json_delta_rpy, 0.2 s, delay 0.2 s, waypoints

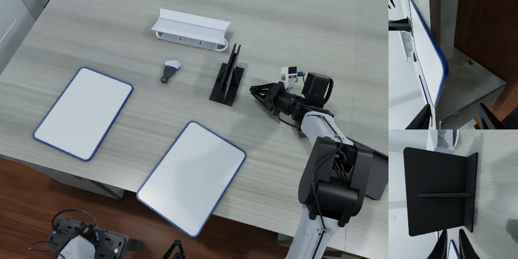R 546 -96 67, 35 87 -35, 1 -37 -93, 16. L 42 7 13, 86 12 -50, -49 -10 -87, 60. Camera 60 -33 807, 38 10 -92, 26 -96 0

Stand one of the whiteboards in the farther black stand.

{"right": {"position": {"x": 0.2, "y": 0.1, "z": 0.3}, "rotation": {"roll": -0.3, "pitch": 0.1, "yaw": -0.4}, "grip": 0.19}, "left": {"position": {"x": 9.2, "y": 8.0, "z": 1.6}, "rotation": {"roll": 2.6, "pitch": -7.6, "yaw": 0.4}, "grip": 0.64}}
